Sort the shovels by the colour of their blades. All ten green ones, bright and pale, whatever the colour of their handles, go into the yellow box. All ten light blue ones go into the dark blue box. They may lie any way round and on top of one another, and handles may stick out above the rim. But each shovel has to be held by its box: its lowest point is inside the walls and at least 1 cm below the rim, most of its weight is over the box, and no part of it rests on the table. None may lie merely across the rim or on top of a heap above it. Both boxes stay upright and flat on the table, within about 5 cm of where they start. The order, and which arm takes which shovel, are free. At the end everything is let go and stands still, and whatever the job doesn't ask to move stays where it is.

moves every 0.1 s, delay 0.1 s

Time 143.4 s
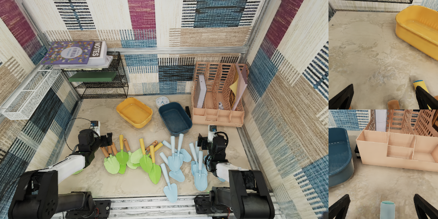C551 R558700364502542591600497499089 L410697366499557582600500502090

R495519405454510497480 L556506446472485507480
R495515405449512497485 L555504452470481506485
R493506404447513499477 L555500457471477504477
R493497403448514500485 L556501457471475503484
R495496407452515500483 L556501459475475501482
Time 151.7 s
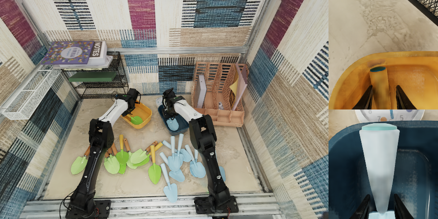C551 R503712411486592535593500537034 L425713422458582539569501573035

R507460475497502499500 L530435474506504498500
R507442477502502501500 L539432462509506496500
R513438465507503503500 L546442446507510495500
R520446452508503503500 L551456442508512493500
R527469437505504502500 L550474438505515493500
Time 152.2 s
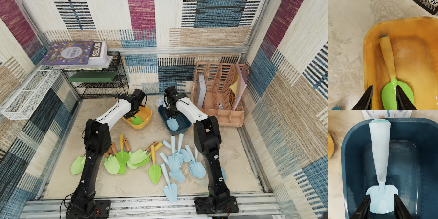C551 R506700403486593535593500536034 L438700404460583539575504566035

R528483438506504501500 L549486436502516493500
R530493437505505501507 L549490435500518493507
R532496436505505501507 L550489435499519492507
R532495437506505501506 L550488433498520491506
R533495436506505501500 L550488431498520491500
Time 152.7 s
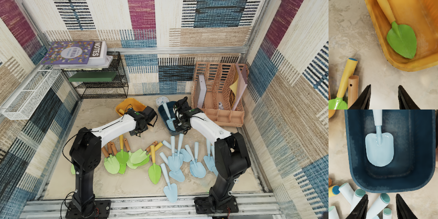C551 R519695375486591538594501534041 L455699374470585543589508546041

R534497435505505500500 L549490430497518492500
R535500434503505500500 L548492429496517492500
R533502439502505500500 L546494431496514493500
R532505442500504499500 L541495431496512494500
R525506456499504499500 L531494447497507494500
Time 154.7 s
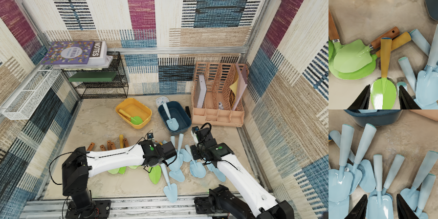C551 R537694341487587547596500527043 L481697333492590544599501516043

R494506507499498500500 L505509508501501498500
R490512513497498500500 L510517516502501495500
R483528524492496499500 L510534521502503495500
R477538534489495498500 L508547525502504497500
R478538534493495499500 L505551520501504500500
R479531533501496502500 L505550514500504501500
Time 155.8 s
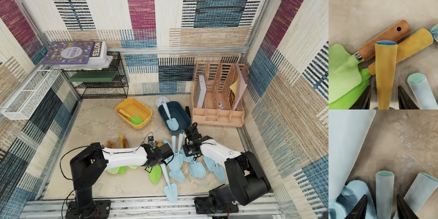C551 R532717351492594533596498529043 L481717340494590544599500514037

R496514501499497501495 L495513500499501503465
R500512496497497500460 L492504498498501505481
R503511493495497499461 L488496496497501507481
R505504488493498498475 L486473495497500508481
R507499485492498497476 L486450495497499507490
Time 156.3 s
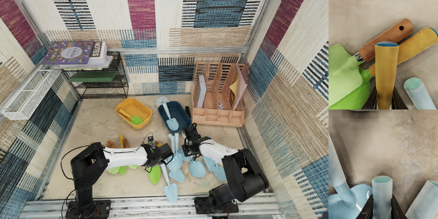C551 R530719352490593534595499530024 L479717339492590543599503513020

R506481483491498497476 L492428508501493501490
R506464483491498498477 L495417519504488496490
R502441492497497500490 L484433541506480493490
R498426502502496503490 L471453558506475494490
R492426520507494505490 L459474571505472495490
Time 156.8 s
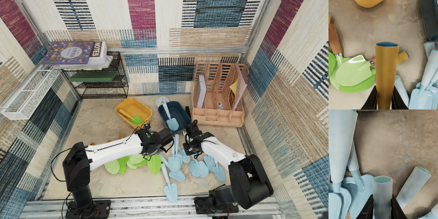C551 R531708350492595530595499530024 L478692347491589544597497526020

R488433535509493506490 L458485577505471495490
R485453553509492505490 L460496577504472496490
R483468565509491505490 L461501576503472497490
R482482568507492503490 L464500574502476497490
R483485567507492503490 L465497573503479497490
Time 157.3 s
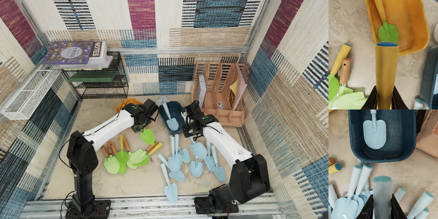C551 R527686368485590541594500535024 L460685378481588543578487561020

R485483555508493503490 L474498558503485497490
R489484542507495503490 L483500543502491498490
R494487525505496503490 L494505521500496499490
R496490515503497502490 L502507509
R498493510503497502490 L504509503
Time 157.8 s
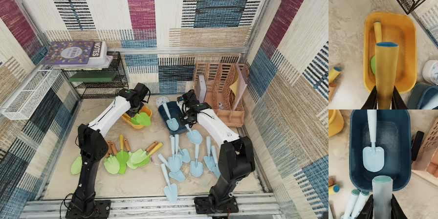C551 R522684383482588545592499539024 L450682398476587544565480574020

R498494509502498502490 L504508504
R498495508502498502490 L504507505
R499494508502498502490 L504507505
R499495507502498502490 L504506505
R499496506 L503504504
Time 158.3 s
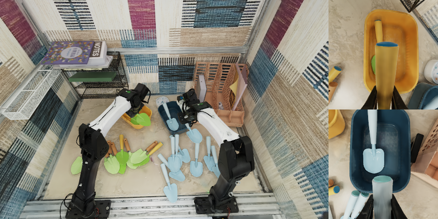C551 R522683384480587545591500540024 L450683398476587542565482574020

R498498504 L502501503
R498499502 L502499501
L502498501
L501498501
L501498501
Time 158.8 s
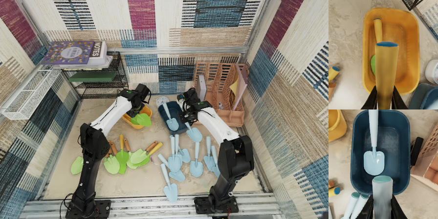C551 R522683385479586546591500542024 L450684398476587542565482574020

hold
hold
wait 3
R498503508499501499490 L500501511502501498490
R496506516498501499490 L500503521505502495490
R491514538494501497490 L491510542508504492490
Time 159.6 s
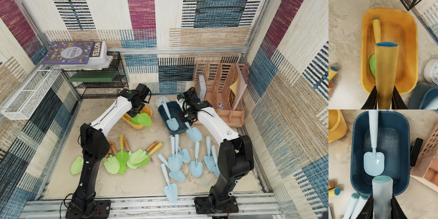C551 R521682387479586546591500542024 L451684399478587544565480573020

R487524553491502496490 L482519559509506490490
R483528569491502496490 L469534568507506492490
R482530573492502497490 L465546570505506494490
R485537565497502498490 L478556559503506497490
R489544555501502499490 L494557549503506499490
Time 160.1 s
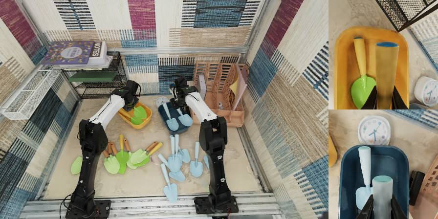C551 R512689417479587545591500542024 L440694420486585551563468570020

R498553526 L506549533502505500490
R502553513 L513541523502504500490
R505543501498502499490 L510528514502503500490
R506535498498502499490 L508518510502502499490
R506522497498502499514 L505509508502502499516
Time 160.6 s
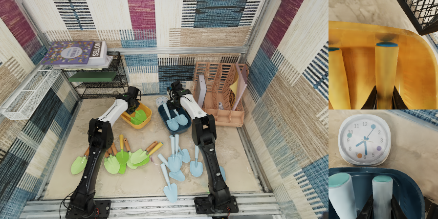C551 R509708426480588543591501541023 L440713429488586550566469569020

R505508498499502499513 L503506506502502499516
R505502499500502499511 L501506504501502500515
R505504496 L501507503
R507498492497501498500 L499501495
R508491488496501498500 L498494490498501501500
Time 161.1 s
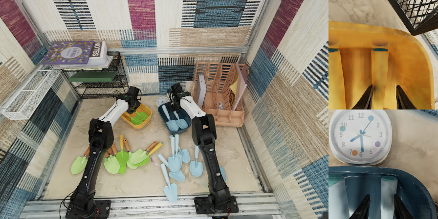C551 R510711426480588543591501541035 L441713431489585552566467568035

R511472483498502498500 L500471480
R514454480500503498500 L502441475502502499500
R521445464502507499500 L512425459504514500500
R527444448503511499500 L521425447505526501500
R533463429500515499500 L528450437503540505500
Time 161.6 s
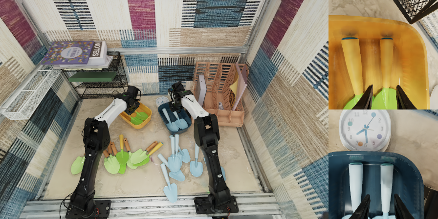C551 R513703418482589541592501540035 L442703420491586550570470565035

R533478426499519499500 L534475436501549508500
R533493423497522498505 L533497436498554512505
R533501421495524498505 L531505437497556513505
R531503418495524497506 L529503439498557513506
R530502416495524498500 L527498440499558512500
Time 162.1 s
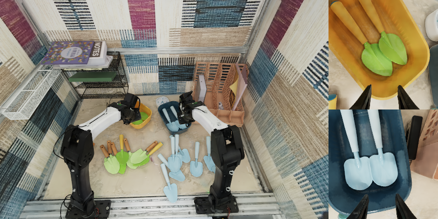C551 R527697383493592538599500517040 L453697389511590543598483510041

R531501416495524498500 L528495439499558511500
R532502415494523497500 L527497436499558512500
R532505417494521497500 L528501428498556512500
R531507418494519497500 L528504423497555513500
R525507436495515498500 L522503436498543509500
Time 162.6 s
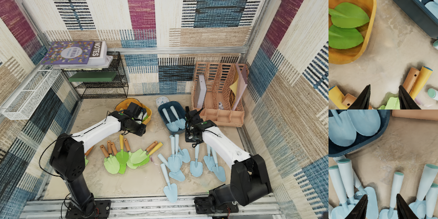C551 R535695356500593536600501496042 L464697368522592531587496451042

R519506453496511498500 L516501452499531506500
R513507473497507497500 L505500472499517503500
R510509481496505496500 L499500485499509502500
R509509486496503496500 L496499491499504500500
R509508488496502496500 L495499493
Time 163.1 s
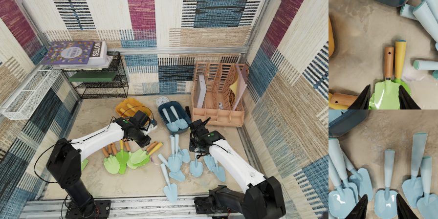C551 R539695345502594535599503486042 L471697355524594523567501426042

R508508488497502496500 L495499493
R508508488497502496500 L496499493
R507506489497502496500 L498498494
R505503493 L499499496
R503501497
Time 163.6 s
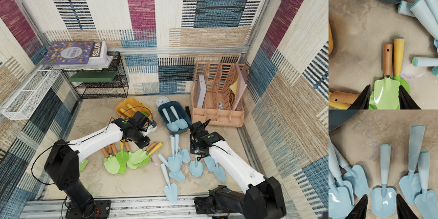C551 R541697342505594533599500484042 L470697354525594522566501425042

L499502499
hold
hold
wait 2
R498504509502500502500 L504506505
R497509518504500503500 L508511510502499500500
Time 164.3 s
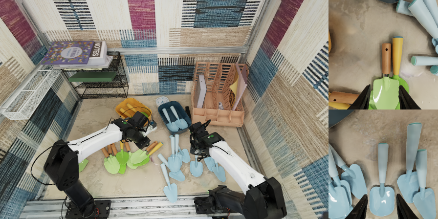C551 R541697341507594532599499484042 L470697353525594522565500424042

R499523527505501503500 L514526514501498501496
R500536532504501503500 L520542519500497501500
R501542527502500502500 L518550517500497502495
R499539522502499502500 L515547514
R497530517503498503500 L511537510502498500500
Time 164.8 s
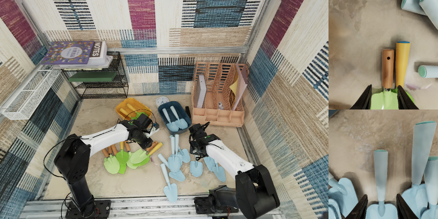C551 R543709346508594532598498481042 L473708356524595519566499425038

R497525514503498503500 L509531509502498500500
R498520511502498503500 L507527508
R498518509501498502500 L505525505
R498514508500499502489 L504522504
R499512506499499502489 L504519504501499502500
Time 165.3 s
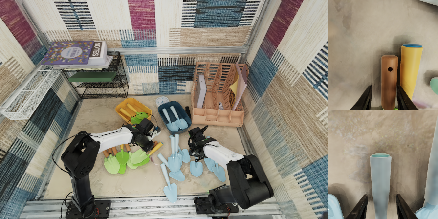C551 R543719348508594532598498481038 L474717357524595520566499425037

R499509503499499501462 L505515501500499503463
R500506500498499501468 L504513497499499503463
R501500496496499501479 L501503495498498504478
R502496493495499500479 L497496493497498505478
R503481490493499500479 L494473494498494507478
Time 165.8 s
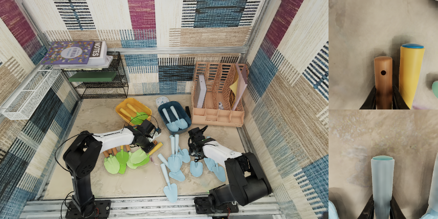C551 R543720349508594532598498481021 L475719356523595519566499425022

R502465491494499500490 L492450497500491507490
R499443499499495501490 L493426510506476503490
R496429506504492503490 L491413521511463500490
R489430518507488503490 L481428533512452498490
R483436528508485503490 L473448540510446498490
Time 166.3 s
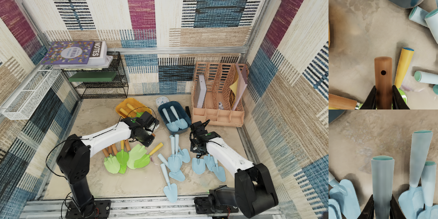C551 R543703349507594533599498484021 L474698359518595526580501440022

R473452544508481503490 L463472544507443499490
R466464556509479502490 L458484548506442499490
R460478563508478501490 L455495551506441500490
R456484567509477501490 L454500549505442501490
R457484565510479502490 L455498552505444500490
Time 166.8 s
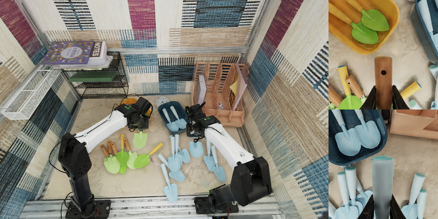C551 R534687366499591542600500503021 L463685375500592540600499502022

R460484562510481502490 L455494556506446500490
R468485549508486502490 L463494551507457499490
R475487538506490502490 L472497541506468499490
R483490523505493502490 L482502520503481501490
R488492515504495502490 L490503509502489502490
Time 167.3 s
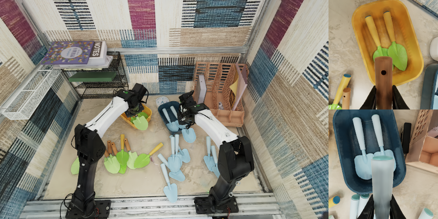C551 R523684384492588547598498519021 L450682397483589541583491554022

R490494510503496503490 L494505502501494504490
R491494510503496503490 L496504502501496504490
R491494510503496503490 L496504503501497504490
R492494510503496503490 L496504503501497504490
R493494510503497502490 L497504503500498504490
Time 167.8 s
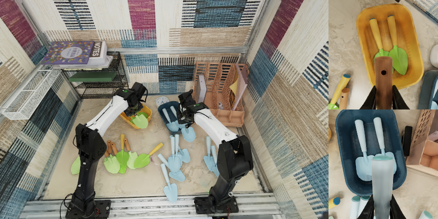C551 R523684384492587548598498521021 L449682397481589541581491557022

R495496508502498502490 L499504503500498503490
R497498505 L500503502
R499500502
L501498500
L501498500
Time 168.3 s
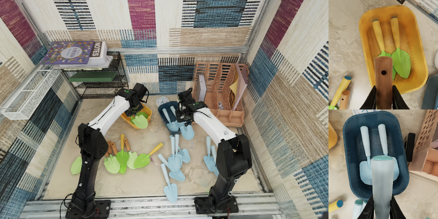C551 R521683386488586549597500524021 L448684398477589540580494559022

L501498500
L501498500
hold
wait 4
R497504505498501499490 L498502511501501496490
R493507510497501499490 L496505521502502493490
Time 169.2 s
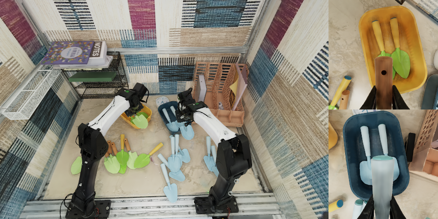C551 R521683387488586549597500524021 L448683398478589541580493559022

R483517526493501498490 L480513544504502489490
R475526536490500497490 L465522563505502486490
R465530551491500497490 L456539569503502490490
R460533555492500498490 L459549565502502495490
R466539547496501500490 L481554544501505499490
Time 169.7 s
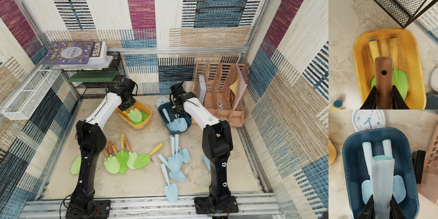C551 R511689405489588545597500524021 L435690415484589543577484562022

R473546536500501501490 L499554526500506501490
R487549513 L509541511499506501490
R492545506499501500490 L509532507500505500490
R496535500499501500490 L506523504499504499514
R498530496498501499490 L503518501499503499514
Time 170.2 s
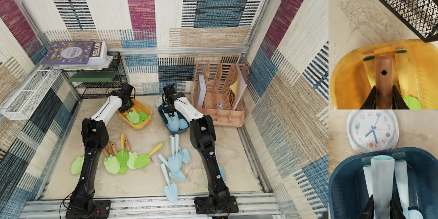C551 R503705418489589544597500524021 L431707422483590541578487561022

R499524493497501499515 L502512501499502499513
R499519492497501498515 L502511500
R499516491496501498513 L501505496498502499500
R500515490496501498500 L501501492497502500500
R502509486495501498500 L502487488498502499500
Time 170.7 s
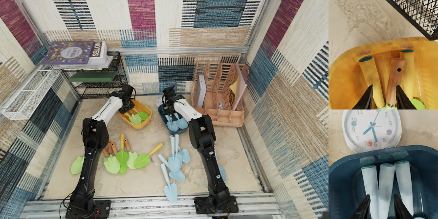C551 R503709418488589545597500524035 L431708422483590541579487560035

R503503482494501497500 L503473484
R505484477495501498500 L512460476501504498500
R507465473496501498500 L520448470505506497500
R519454461499502500500 L532453457506516497500
R530446451503503501500 L540463451506525498500
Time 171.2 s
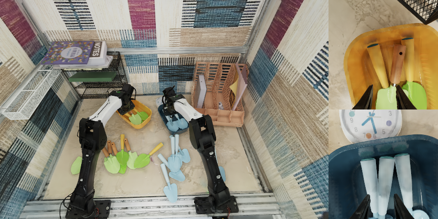C551 R505706413490591541597500524035 L435699411485590540582489556035

R544458437502504501500 L543480448504534499500
R551472437503505502500 L543492450503539500500
R558489436501506501500 L540498452502542501505
R560500435499506500500 L539498452502544501505
R556502434498505500506 L538495454502545501505
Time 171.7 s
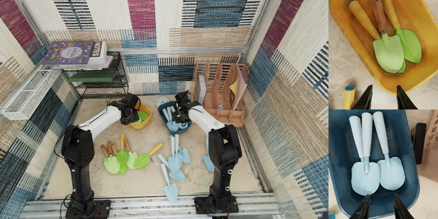C551 R523696389492591541598500519035 L448697389498591540597493521038

R554501432499504500506 L538494454502546501500
R553500430498504501506 L538494453502546501500
R553502428498503501500 L537497450502547501500
R551504427497502501500 L538498446501546501505
R549509423494501501500 L539499444501546501505
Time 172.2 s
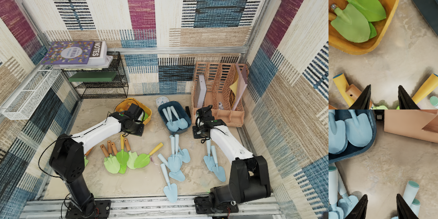C551 R549695361496591542600501508042 L462697367515593534593499463043

R546510425494500501500 L538498446501540500500
R543511428494498501500 L535499447501535500500
R532511443495497500500 L525499460501525499500
R521511458496495499500 L518499470501517498500
R505512474496493500500 L509498484500510497500
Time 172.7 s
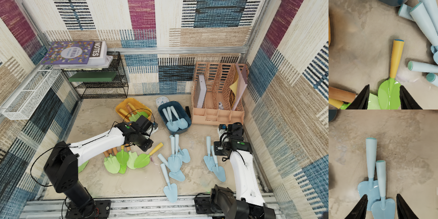C551 R568694341501590543600499499042 L474697350523594527572502431045

R497513482496493501500 L504498491500506497500
R493512486496495502500 L502497495500504496500
R492510487496496502500 L502497495500503496500
R493510488496498502500 L502497495500503496500
R494510488496498503500 L502497496500503496500
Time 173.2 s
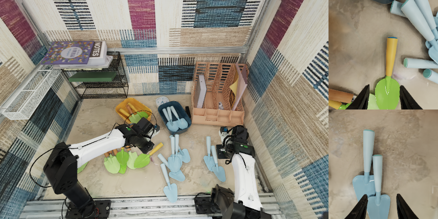C551 R570695339500591542600498505042 L474698348523594526569503428045

R495508490497499502500 L502497497500502496500
R496505493 L503498499500501497500
R498502497 L502499500
L501500500
hold
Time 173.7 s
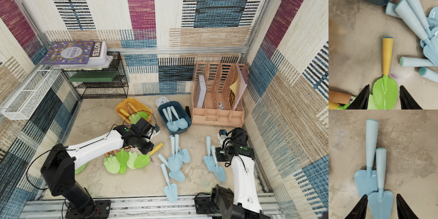C551 R568697336498592540600500506042 L475697347527593525567500426045

hold
hold
R502504510502500499500 L505506505501500499500
R504508519505500498500 L511510510502501498500
R504522528505500498500 L518525515502502498495
R503532534505500498500 L523541519501503499495
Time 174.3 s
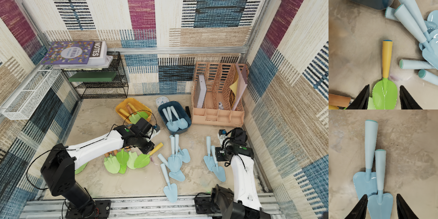C551 R569699337498592540600500506042 L477697348530592527567500426045

R502536530504501499500 L519551515499502501495
R503534525504502498500 L513551511
R504527519505502498500 L508540507500501501500
R504522516505502497500 L506533506500501501500
R504517513504502497500 L505527504
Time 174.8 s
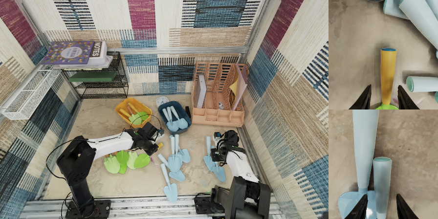C551 R567715342496592538600502507042 L481713352529592526566500425040

R503514511503501498500 L502526502
R504510509502501498500 L501523501498500502500
R503509506 L501521501
R500509500498501499460 L501517498497500503460
R497508494496501499460 L500513495497500503460
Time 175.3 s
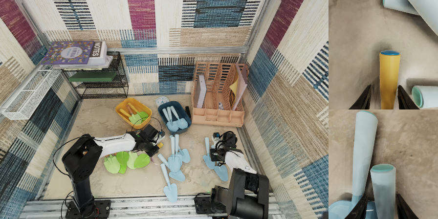C551 R568719345496591540600501507033 L482718353529592525565500424031

R496500492495501499477 L497504493496500504479
R496495488493501500477 L494497491495500506479
R495479485492501501477 L491475491496496507479
R496463486492501501490 L491452494497493506490
R498441497498499501490 L491428507503478502490
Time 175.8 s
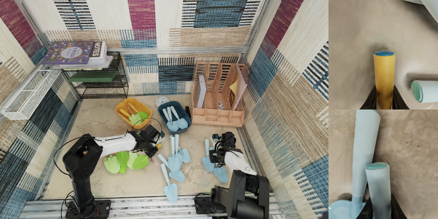C551 R566718341495594535600502507023 L480717350525594521565500424022

R499427505502497500490 L489415518507463498490
R492430519505494499490 L479431530507452496490
R484437529506492499490 L470451538505447495490
R470456544506489500490 L461476543502444496490
R462469555506488500490 L455487548502442496490
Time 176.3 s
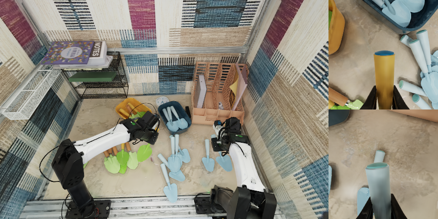C551 R563692350494591542599500514023 L479690359521590539590497457022

R457481561505489501490 L455495549502442497490
R457483565507490501490 L456501547501442498490
R458482569509492501490 L455502545500443498490
R458481570509492500490 L453500545500443499490
R460481567509494500490 L450498549501444498490
